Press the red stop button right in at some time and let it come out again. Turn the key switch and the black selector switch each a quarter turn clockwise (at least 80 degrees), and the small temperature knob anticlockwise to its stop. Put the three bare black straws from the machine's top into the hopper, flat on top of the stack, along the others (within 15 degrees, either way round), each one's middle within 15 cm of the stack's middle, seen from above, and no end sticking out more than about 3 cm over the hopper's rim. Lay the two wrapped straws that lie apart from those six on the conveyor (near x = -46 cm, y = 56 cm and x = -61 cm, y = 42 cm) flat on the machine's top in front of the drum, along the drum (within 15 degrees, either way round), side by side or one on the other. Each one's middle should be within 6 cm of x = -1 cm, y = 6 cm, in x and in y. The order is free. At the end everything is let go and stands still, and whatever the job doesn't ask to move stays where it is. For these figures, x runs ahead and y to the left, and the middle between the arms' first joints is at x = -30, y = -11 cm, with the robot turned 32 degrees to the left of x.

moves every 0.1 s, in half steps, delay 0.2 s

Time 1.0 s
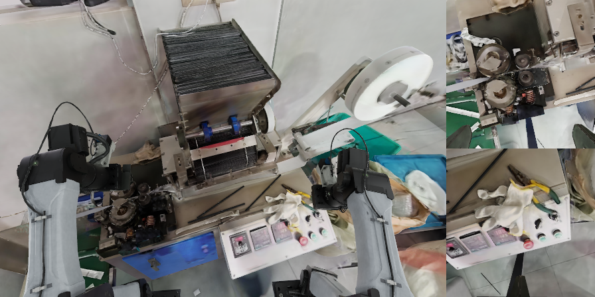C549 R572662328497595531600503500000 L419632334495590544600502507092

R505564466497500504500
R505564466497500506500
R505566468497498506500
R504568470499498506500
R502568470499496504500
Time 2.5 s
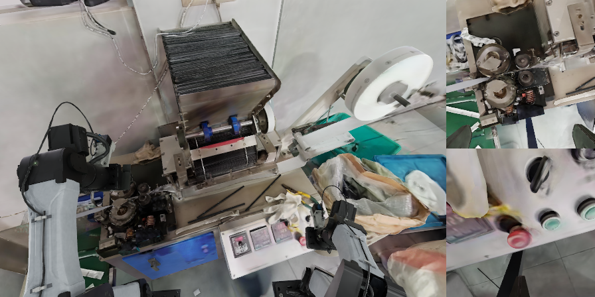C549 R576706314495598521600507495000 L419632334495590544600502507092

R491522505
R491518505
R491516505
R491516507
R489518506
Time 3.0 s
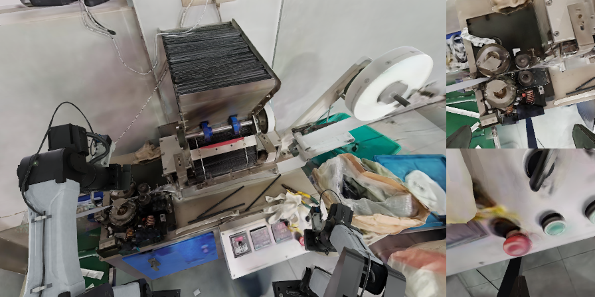C549 R576711314495598521600507495000 L419632334495590544600502507092

R491512505
R492506503
R493502505
R493500507
R493500507
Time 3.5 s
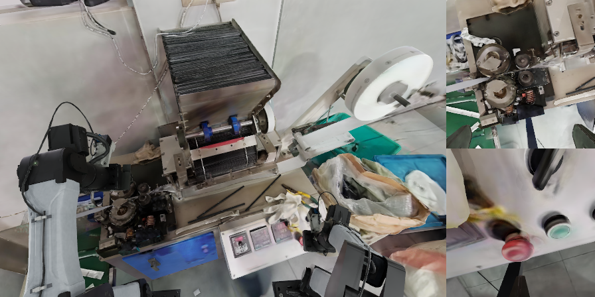C549 R575714314494598521600507496000 L419632334495590544600502507092

R493500507
R493500507
R493500507
R493498507
R493500503
R495500503
R498500502
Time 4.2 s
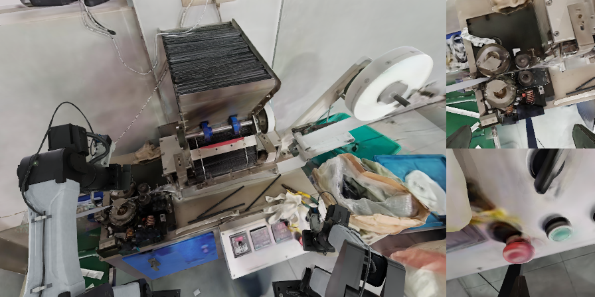C549 R575714315494598521600507496000 L419632334495590544600502507092

R497498504
hold
hold
hold
hold
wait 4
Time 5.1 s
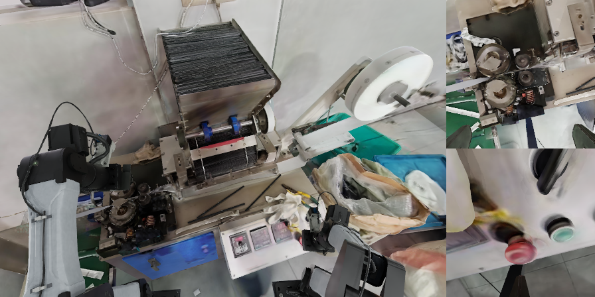C549 R574714315493597522600508496000 L419632334495590544600502507092

hold
R499504504
R501508508
R499512508
R497514504
R497516504
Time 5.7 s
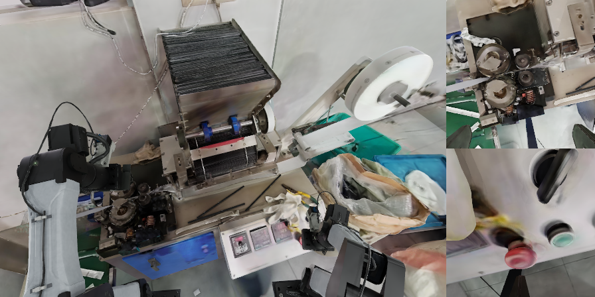C549 R575714316493597523600508496000 L419632334495590544600502507092

R498516502
R496516497
R497514495
R499512496
R499512496
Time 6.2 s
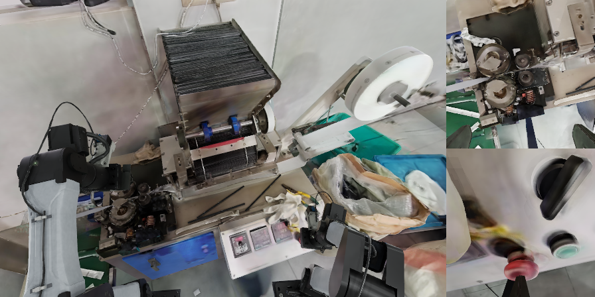C549 R574717318493597523600508496000 L419632334495590544600502507092

R499512496
R499512496
R499512496
R499512496
R499514496
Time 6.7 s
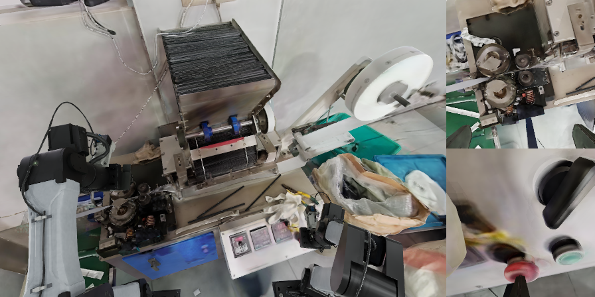C549 R574718319493597524600509496000 L419632334495590544600502507092

R500500500500500500500
hold
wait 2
R505476493502500500526
R512452488502498500526
R536420505512500502516
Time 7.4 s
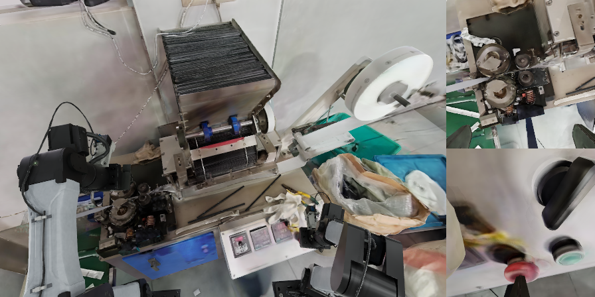C549 R573718318492597523599509495009 L419632334495590544600502507092

R563398537524502501500
R575412569530502500500
R569436581530500502500
R560460577525500508500
R541474554518500505500
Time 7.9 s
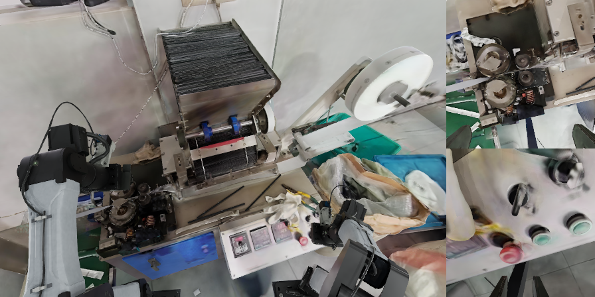C549 R582704322489595530598514490025 L419632334495590544600502507092

R542476559520502505500
R547478563520504505500
R553478566520506505500
R537492554514504504500
R522506544510502501500
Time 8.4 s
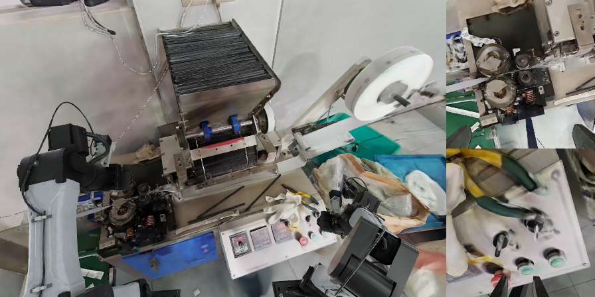C549 R589703331486591539597520489025 L419632334495590544600502507092

R513514534506502501500
R510508526
R505508521
R505508521
R503510519
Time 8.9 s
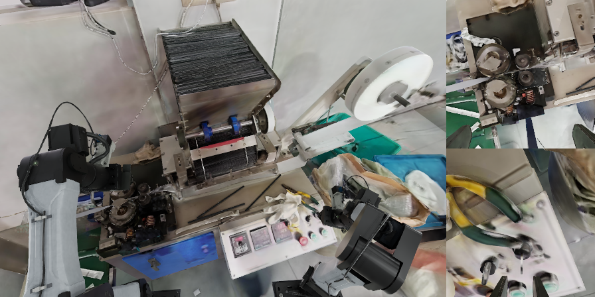C549 R592706338486589544597521488025 L419632334495590544600502507092

R502512514
R502512512
R501514510
R501512508
R499508504
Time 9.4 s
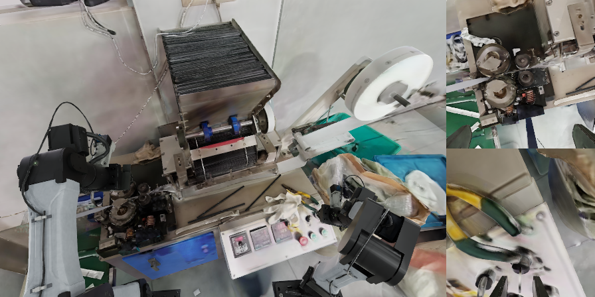C549 R592708341486588545597521488025 L419632334495590544600502507092

R502506500
R502504500
R502504500
R502504498
R502504498
R502504498
R502504500
R502504500
R502504500
R504502501
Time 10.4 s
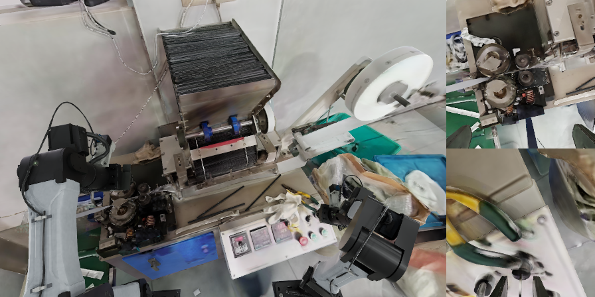C549 R592709341486588545597522488025 L419632334495590544600502507092

hold
hold
hold
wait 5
R504498501502500498480
R504498501502500498480
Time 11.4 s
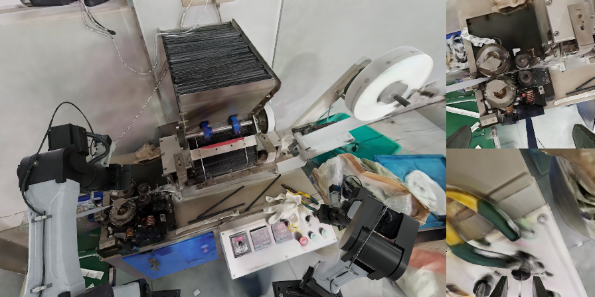C549 R592709341485589544597522488025 L419632334495590544600502507092

R502498500500500500492
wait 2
R504500501
R504500501493536517500
R504500501489568535500
R504500501485596548500
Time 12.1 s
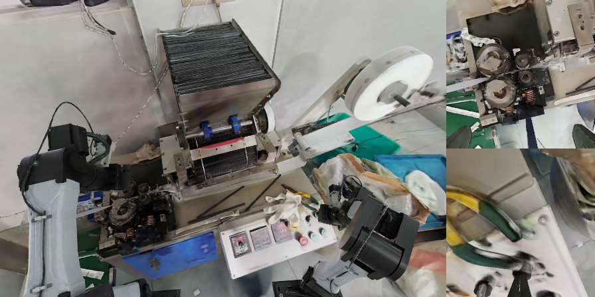C549 R592709341485588544596524486002 L419632334495590544600502507092

R502498500482610556500
R502498500481618562500
R502498500481622564500
R502498500481624564500
R500498502481624564500
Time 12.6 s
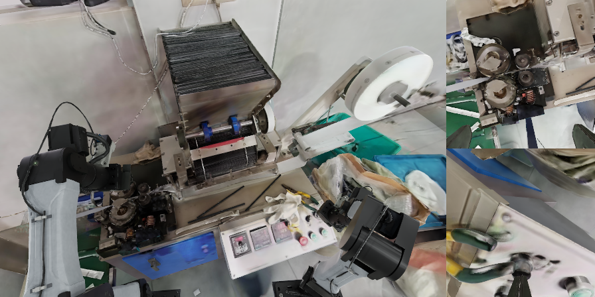C549 R592709341485589543558543431002 L419632334495590544600502507092

R500498502481624564500
R502498502481624564500
R500496502487590547500
R499496504494556529500
R501496504498528514500
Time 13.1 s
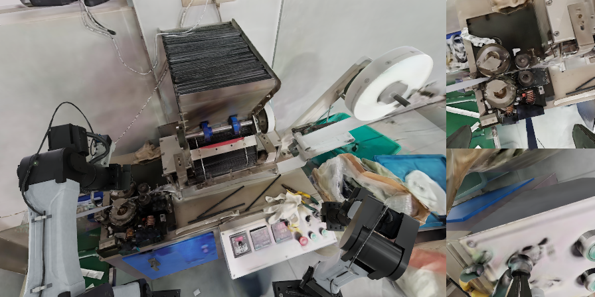C549 R592709341485589542481539410003 L419632334495590544600502507092

R501496504501518508500
R501496504501512506500
R499496504501512506500
R501496504501510506500
R501496504501510506500
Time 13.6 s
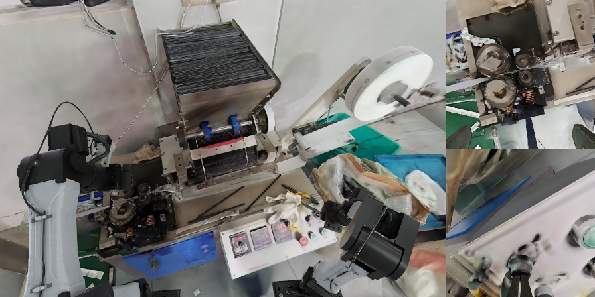C549 R592709341485589542473537411003 L419632334495590544600502507092

R501496504501510504518
R499496506501510504518
R499496504501506504511
R500496502
R500496502
